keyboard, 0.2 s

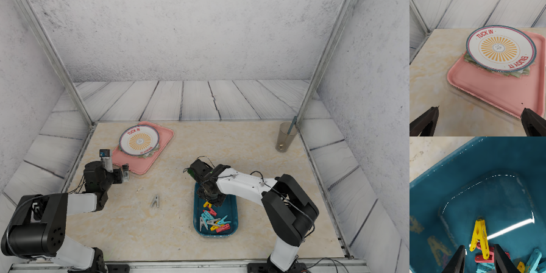R 24 819 414, -1 96 26, 88 14 -46, 35. L -387 786 540, -5 45 89, 100 2 5, 93. Camera 875, 0 74 67, 100 0 0

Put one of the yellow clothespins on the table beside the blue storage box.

R> f8 w2
